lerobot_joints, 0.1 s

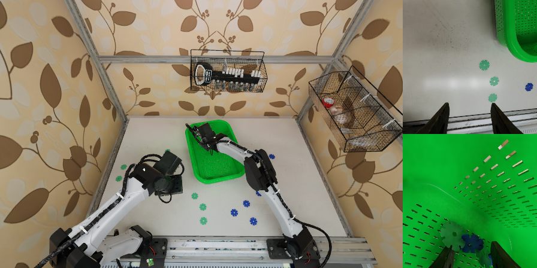R joints 37 149 126 -28 23 -22, 549 28 32, 69 4 -72, 57 -64 51, 43. L joints -34 64 57 -64 1 -39, 193 175 158, 26 -19 -95, 6 -98 21, 51. Camera -114 63 882, 64 0 -77, 0 -100 0
{"right_j1.pos": 37.1, "right_j2.pos": 149.1, "right_j3.pos": 125.7, "right_j4.pos": -27.6, "right_j5.pos": 22.7, "right_j6.pos": -22.2, "right_grip.pos": 45, "left_j1.pos": -33.6, "left_j2.pos": 63.6, "left_j3.pos": 56.9, "left_j4.pos": -64.2, "left_j5.pos": 0.9, "left_j6.pos": -38.5, "left_grip.pos": 54}

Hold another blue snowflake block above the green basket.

{"right_j1.pos": 37.2, "right_j2.pos": 148.6, "right_j3.pos": 125.9, "right_j4.pos": -28.7, "right_j5.pos": 22.9, "right_j6.pos": -22.2, "right_grip.pos": 45, "left_j1.pos": -40.5, "left_j2.pos": 68.5, "left_j3.pos": 61.5, "left_j4.pos": -67.2, "left_j5.pos": -2.4, "left_j6.pos": -51.4, "left_grip.pos": 53}
